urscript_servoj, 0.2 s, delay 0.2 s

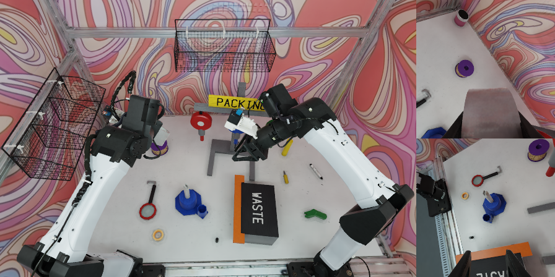R joints 31 98 113 -79 -35 -25, 268 -28 322, 0 68 -73, 91 -31 -28, 37. L joints -21 77 92 -58 -25 -71, 351 246 351, 76 17 -62, 60 -55 58, 47. Camera -114 67 872, 63 -1 -78, -2 -100 0
servoj([0.5455, 1.7133, 1.9757, -1.3737, -0.6179, -0.4441]) # right
rq_move(157) # right
servoj([-0.3741, 1.3483, 1.6020, -1.0147, -0.4421, -1.2338]) # left
rq_move(130) # left

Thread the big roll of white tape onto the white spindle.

servoj([0.5912, 1.7494, 1.9574, -1.3166, -0.6375, -0.3827]) # right
rq_move(158) # right
servoj([-0.4762, 1.1860, 1.2309, -0.5329, 0.0075, -1.3360]) # left
rq_move(247) # left
